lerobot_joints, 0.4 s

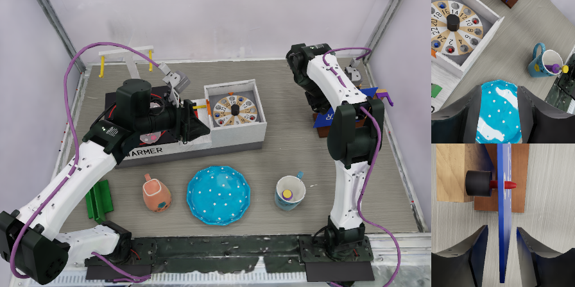R joints 11 121 111 -83 43 96, 412 -319 137, 10 -67 -73, -99 -13 -2, 31. L joints -29 67 62 -22 30 -9, 258 62 278, 44 -82 -37, -74 -56 36, 41. Camera -193 7 938, 51 2 -86, -1 -100 -3
{"right_j1.pos": 10.7, "right_j2.pos": 120.8, "right_j3.pos": 110.6, "right_j4.pos": -82.8, "right_j5.pos": 43.1, "right_j6.pos": 95.6, "right_grip.pos": 36, "left_j1.pos": -28.8, "left_j2.pos": 66.8, "left_j3.pos": 62.5, "left_j4.pos": -22.0, "left_j5.pos": 30.5, "left_j6.pos": -8.8, "left_grip.pos": 46}

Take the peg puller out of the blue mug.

{"right_j1.pos": 15.1, "right_j2.pos": 117.9, "right_j3.pos": 114.7, "right_j4.pos": -86.5, "right_j5.pos": 42.5, "right_j6.pos": 91.7, "right_grip.pos": 36, "left_j1.pos": -44.7, "left_j2.pos": 59.0, "left_j3.pos": 50.5, "left_j4.pos": -11.1, "left_j5.pos": 8.9, "left_j6.pos": -12.6, "left_grip.pos": 48}
